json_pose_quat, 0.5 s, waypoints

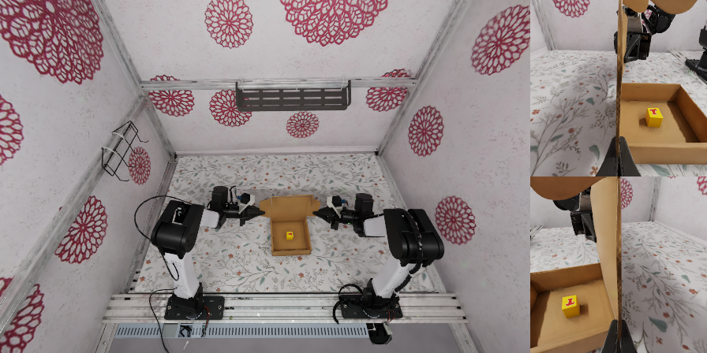R 320 -152 103, 26 95 -16, 97 -26 0, 2. L 326 69 101, 3 -99 -16, -100 -3 0, 2. Camera -126 41 891, 63 1 -78, -1 -100 -2
{"right": {"position": [0.320, -0.152, 0.103], "rotation": [0.394, -0.605, -0.462, -0.515], "gripper": 0.002}, "left": {"position": [0.326, 0.069, 0.101], "rotation": [0.451, 0.546, -0.529, 0.467], "gripper": 0.002}}

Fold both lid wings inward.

{"right": {"gripper": 0.000}, "left": {"position": [0.319, 0.067, 0.104], "rotation": [0.407, 0.589, -0.476, 0.510], "gripper": 0.000}}
